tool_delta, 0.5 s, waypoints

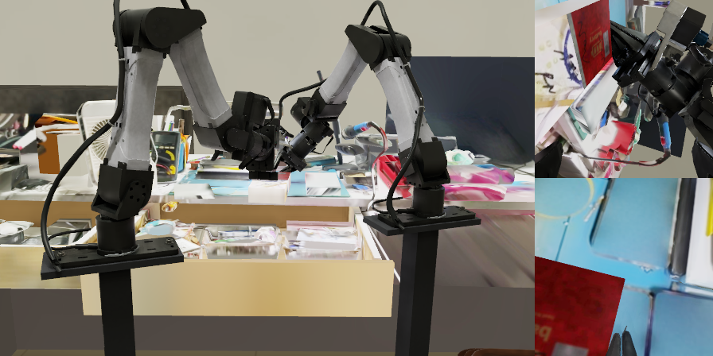R 19 325 1400, -68 73 5, -10 -17 98, 0. L 17 231 1218, 35 29 89, 3 -95 30, 91. Camera 354, 0 23 97, 100 0 0

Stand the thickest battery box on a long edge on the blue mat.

R481516477483480574500 L543417498498484514501
